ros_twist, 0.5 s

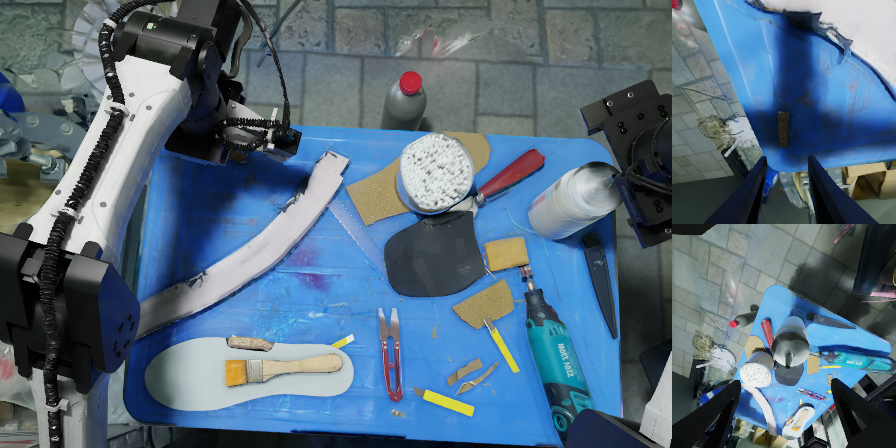R 401 -305 221, 14 -3 -99, -88 -45 -11, 94. L 457 140 63, -1 1 -100, -98 19 1, 41. Camera 204 -33 826, 20 1 -98, 7 -100 0

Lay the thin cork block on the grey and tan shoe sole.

right_twist: {linear: {x: 0.000, y: 0.000, z: 0.000}, angular: {x: 0.00, y: 0.00, z: 0.00}}
right_gripper: {position: 0.094}
left_twist: {linear: {x: 0.004, y: 0.003, z: -0.051}, angular: {x: 0.00, y: 0.00, z: 0.00}}
left_gripper: {position: 0.042}
